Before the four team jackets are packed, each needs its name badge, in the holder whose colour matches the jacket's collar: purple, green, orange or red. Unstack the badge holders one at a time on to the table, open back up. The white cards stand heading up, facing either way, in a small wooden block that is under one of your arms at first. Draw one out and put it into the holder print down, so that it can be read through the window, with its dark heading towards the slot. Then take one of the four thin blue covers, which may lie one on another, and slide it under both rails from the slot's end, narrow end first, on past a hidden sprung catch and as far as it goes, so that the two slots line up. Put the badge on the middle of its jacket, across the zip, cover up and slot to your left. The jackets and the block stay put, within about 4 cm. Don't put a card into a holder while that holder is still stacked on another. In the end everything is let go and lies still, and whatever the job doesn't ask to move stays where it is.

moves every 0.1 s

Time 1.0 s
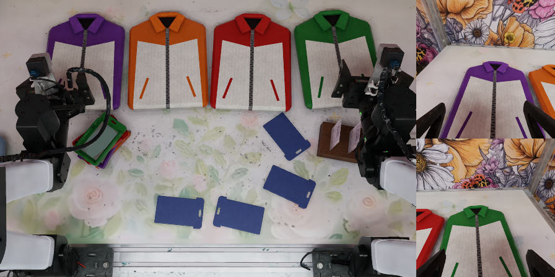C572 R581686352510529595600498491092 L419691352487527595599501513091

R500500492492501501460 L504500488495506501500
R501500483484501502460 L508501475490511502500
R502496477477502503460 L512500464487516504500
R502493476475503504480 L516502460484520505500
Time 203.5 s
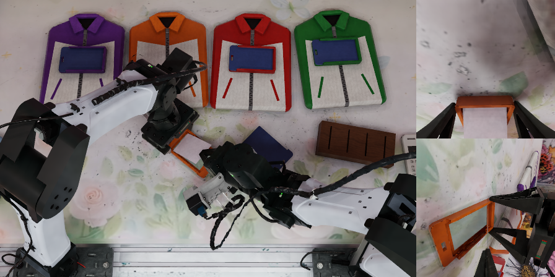C572 R494705310437557552455418536000 L481716319515598486565501576066

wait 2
R497499502
R495500504
R493499505
R492498506
R494498505
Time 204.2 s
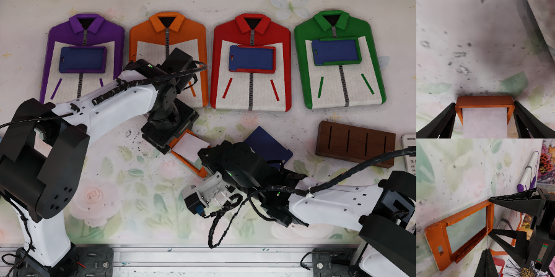C572 R493705311436557552455418535000 L481716319515598486565501576066

R496498504
R497498503
R497498503
R497498502499501499514
R497498502499501499514
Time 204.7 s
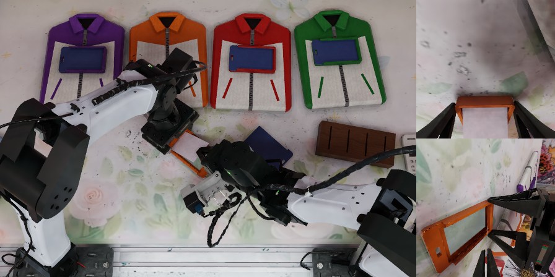C572 R492705311436557552455418535008 L481716319515598486565501576066

R498498502499501500511
hold
hold
hold
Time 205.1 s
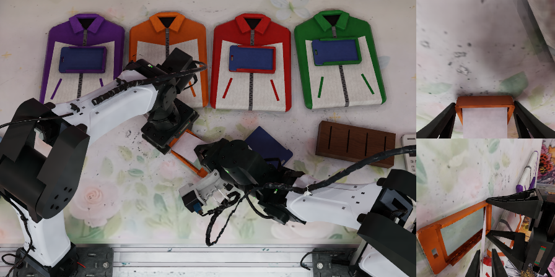C572 R492705312437558552455418536014 L481716319515598486565501576066

R504497497
R508493494
R515483489
R521473484
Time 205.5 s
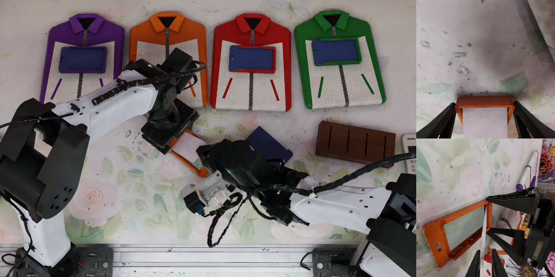C572 R494702310437558552456418537014 L481716319515598486565501576066

R531477487495506501500
R538488492489511501500
R547506496482516500500
R553518497479518499500
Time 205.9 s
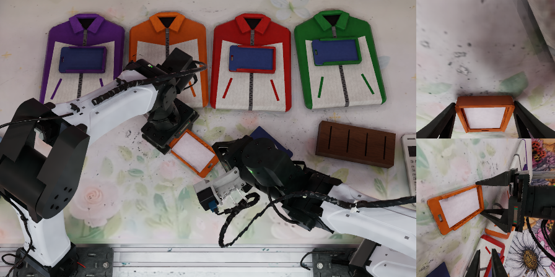C572 R504694310440558555464419547014 L481716319515598486565501576066

R540519494483512499500
R537518491482512501540
R539517492481512502540
R532513492485510502540
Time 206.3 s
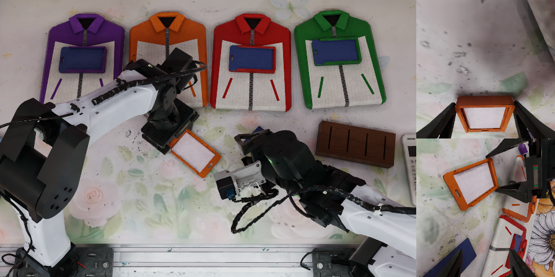C572 R516698311448566554474427564058 L481716319515598486565501576066

R534513492484511503537
R536516490482511503528
R530515490485509502510
R530515490485509502500
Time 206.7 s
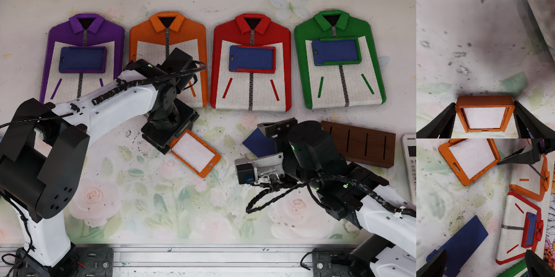C572 R527700312453571553487435575089 L481716319515598486565501576066

R525516488485507503500
R526516488485507503500
R521514489488506502500
R513516487489504502500
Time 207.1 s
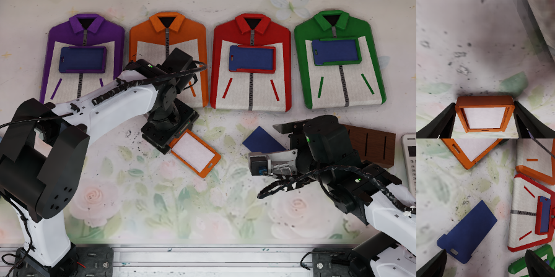C572 R534702312457575549496444583089 L481716319515598486565501576066

R509517487490503502500
R508517488491503502500
R507518489491503502500
R506517490492503502500
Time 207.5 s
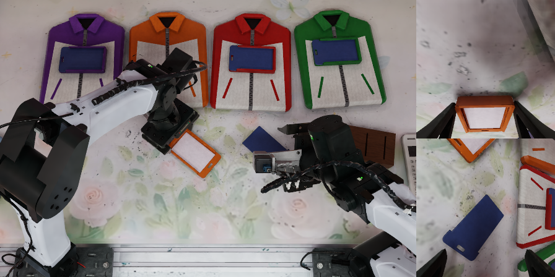C572 R536704311458577547500448585089 L481716319515598486565501576066

R506517490492503502500
R506515491493503502500
R504513492494502502500
R502510493485519512500
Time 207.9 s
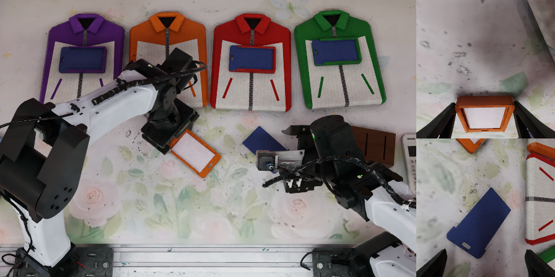C572 R539708311459580544507454589089 L481716319515598486565501576066

R500507493477537522500
R499506493469552530500
R499505493466559534500
R499505493474544526500
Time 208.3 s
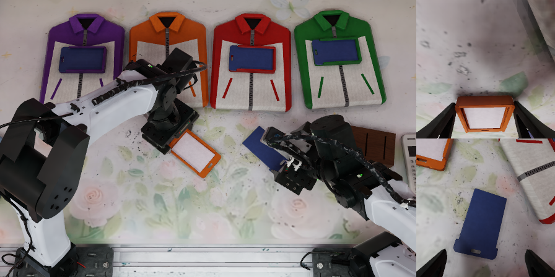C572 R539709310460581544549479584089 L481716319515598486565501576066

R499505493483527517500
R499504494491513509500
R499504494495506505500
R499504494497502503500
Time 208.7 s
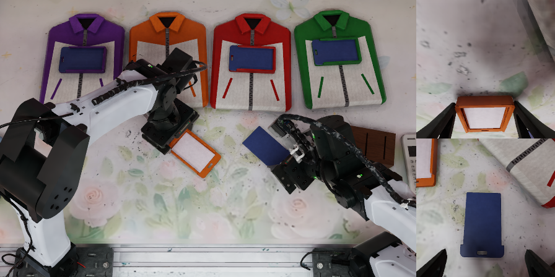C572 R539709309460581543570496571089 L481716319515598486565501576066

R499504494498500502500
R499503495
R498501497
R498499499
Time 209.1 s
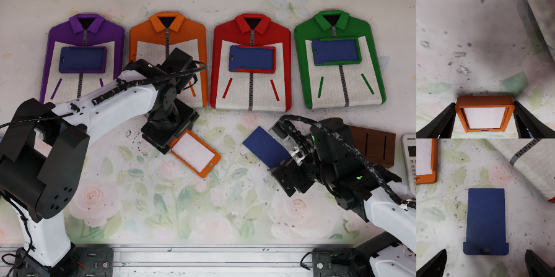C572 R539711308460582541571499571089 L481716319515598486565501576066

R499498501
hold
hold
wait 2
R499506500
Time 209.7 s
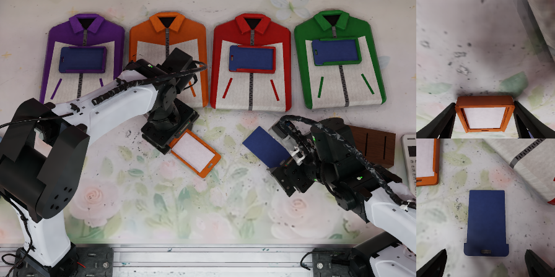C572 R539710308459581542570499571089 L481716319515598486565501576066

R499511499
R498514499
R499513500
R498510502
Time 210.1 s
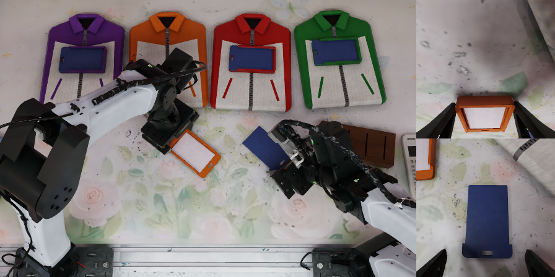C572 R539713307459581541570499571089 L481716319515598486565501576066

R498508503
R499510502
R500509501
R500508501
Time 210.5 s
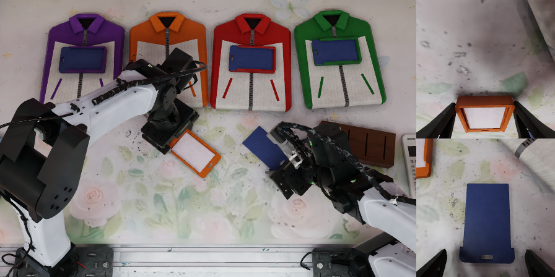C572 R539716308459581542570499571089 L481716319515598486565501576066

R500507501
R500506501
R500505500
R500504500
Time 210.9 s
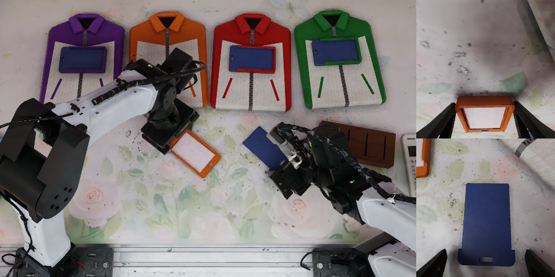C572 R538717308458580543570499571089 L481716319515598486565501576066

R500504500
R501504499
R501504499
R501503499
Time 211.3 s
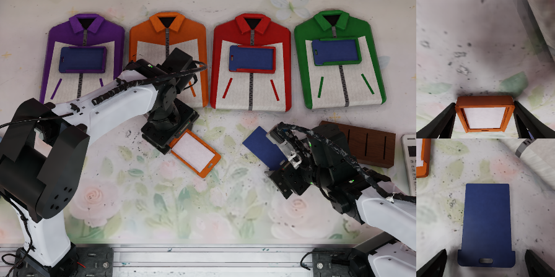C572 R538717308458580542570499571089 L481716319515598486565501576066

R501503499
hold
hold
hold
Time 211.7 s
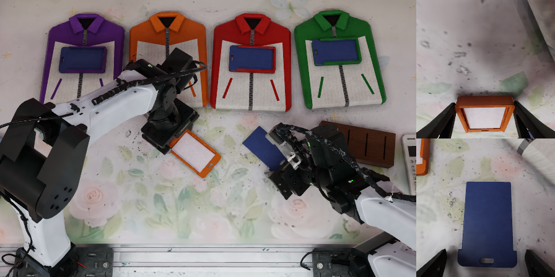C572 R538718308459581542570499571089 L481716319515598486565501576066

hold
hold
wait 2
R500501500
hold
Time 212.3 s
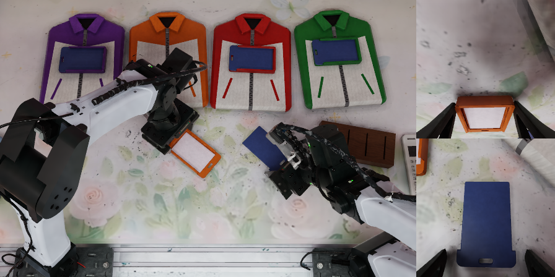C572 R539718308459581542570498571089 L481716319515598486565501576066

hold
R500501499500500500469
R500501499500500500469
R500501499500500500483
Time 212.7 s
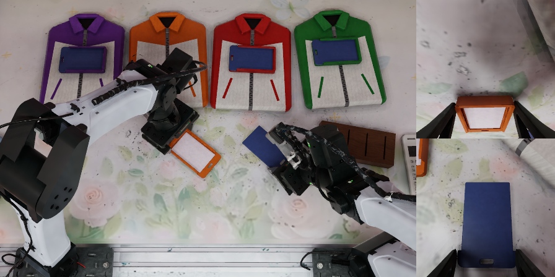C572 R538718308459581543570498571067 L481716319515598486565501576066

R501501499499500500492
R501501499499500500492
R501501499499500500493
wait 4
R500496499
R500492498
R500482498
R499471499
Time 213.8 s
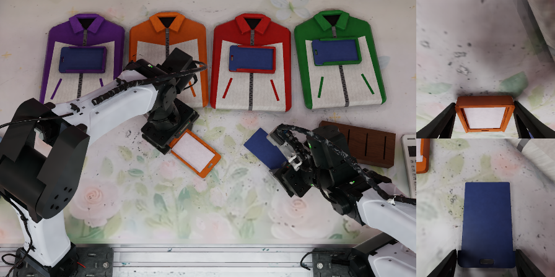C572 R539716307460582541570499571067 L481716319515598486565501576066

R492469495501498500490
R485472490502498501490
R479484477500497500490
R477491471500498499490
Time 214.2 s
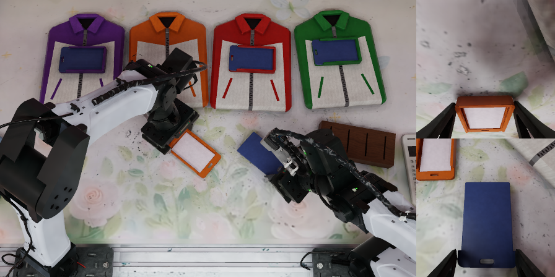C572 R534711301457582539566499575067 L481716319515598486565501576066

R482493478
R483495479501502500490
R483498478501504500490
R484499480501503500490
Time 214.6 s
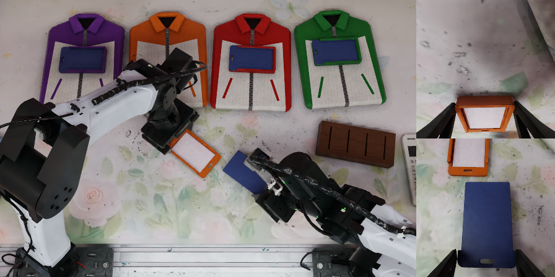C572 R526711291456583535561499579067 L481716319515598486565501576066

R485497482502504501490
R487496488502505502490
R489496491502505502490
R489499501502505502490
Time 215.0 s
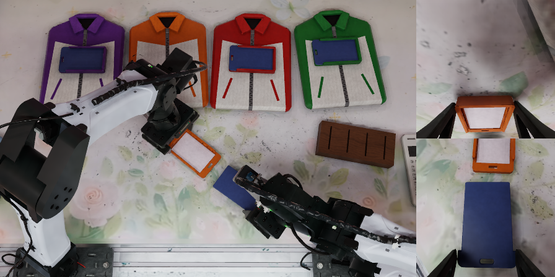C572 R522712285457584534561499580067 L481716319515598486565501576066

R489500510503505502490
R487498515503504502490
R485493515504503505490
R482488516505502506490
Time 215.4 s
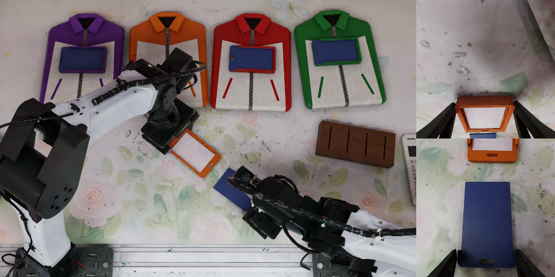C572 R523716285461586533562498578067 L481716319515598486565501576066

R480487516505502507490
R480487516505502506490
R481488516505502506490
R484488515505501506490
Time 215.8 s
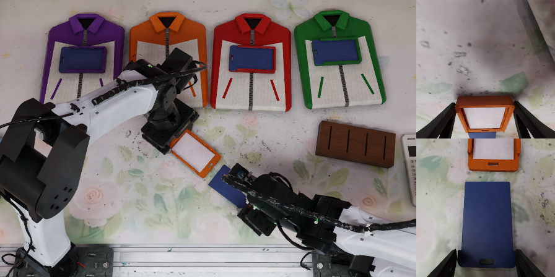C572 R520716287460585534562499578067 L481716319515598486565501576066

R486487513505501505490
R488487511504501505490
R489486510504501505490
R489486510504501505490
R489486510504501505490
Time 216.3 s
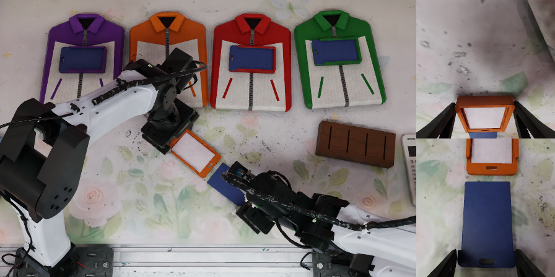C572 R519716288459585534563499578067 L481716319515598486565501576066

R490487509504501504490
R492490507503501503490
R496495504
R499498502
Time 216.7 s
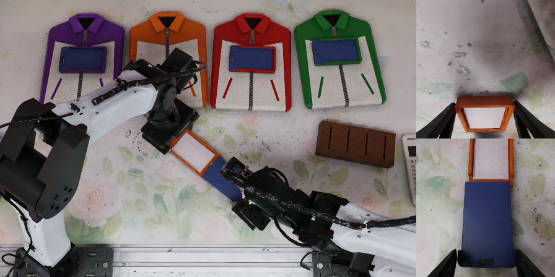C572 R516713290457582537563499577066 L481716319515598486565501576066

hold
hold
hold
hold
R499504502499500499508
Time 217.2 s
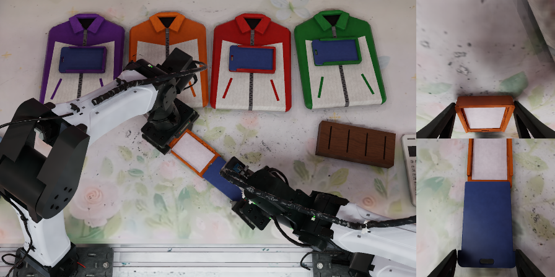C572 R516713290457582537564498577067 L481716319515598486565501576066

R499507505
R499507504
R497506504
R493504503
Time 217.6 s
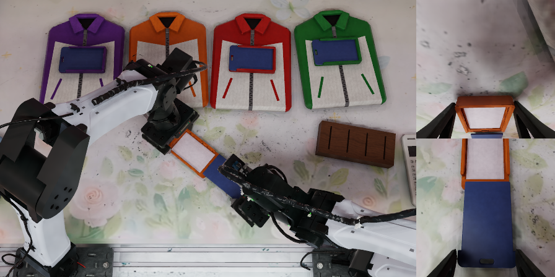C572 R516715291459583538565498576067 L481716319515598486565501576066

R492504504
R491502504
R491500504
R492500504
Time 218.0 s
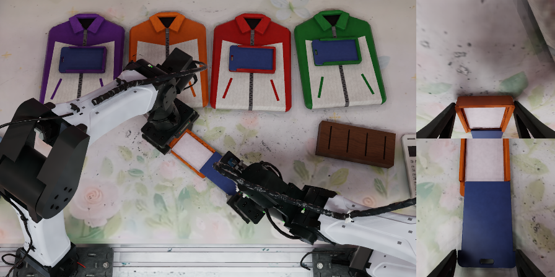C572 R514716293459583538565497576067 L481716319515598486565501576066

R493501503
R495500502
R497500501
hold
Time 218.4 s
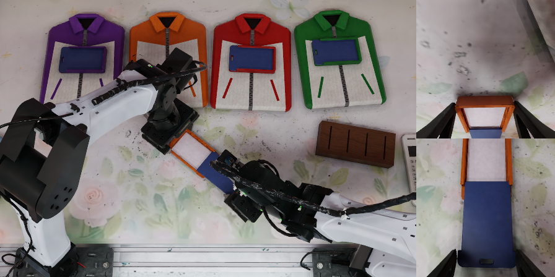C572 R513716294458583537564498577067 L481716319515598486565501576066

hold
hold
hold
hold
hold
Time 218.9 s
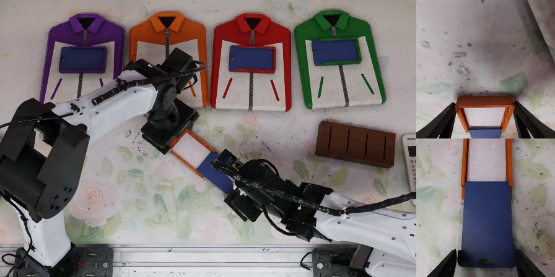C572 R513716294458583537564498577067 L481716319515598486565501576066

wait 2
R497500502
R493500505
R488499509
R486499511
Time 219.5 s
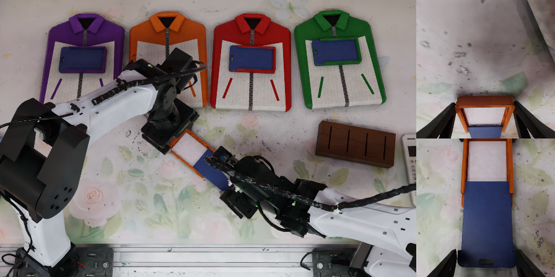C572 R511716295458583537564498577067 L481716319515598486565501576066

R484499513
R482500515
R481500516
R482500515
